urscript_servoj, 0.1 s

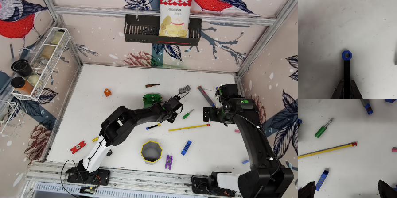R joints 5 79 75 -70 2 5, 285 -288 194, 26 0 -96, 0 -100 0, 89. L joints -49 131 95 -24 -9 -16, 377 -89 15, 43 -25 -87, -50 -86 0, 8. Camera -92 14 935, 53 3 -85, 8 -100 1
servoj([0.0939, 1.3757, 1.3161, -1.2196, 0.0347, 0.0857]) # right
rq_move(0) # right
servoj([-0.8508, 2.2939, 1.6589, -0.4122, -0.1563, -0.2868]) # left
rq_move(231) # left

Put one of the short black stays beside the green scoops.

servoj([-0.8508, 2.2942, 1.6589, -0.4116, -0.1553, -0.2867]) # left
rq_move(188) # left
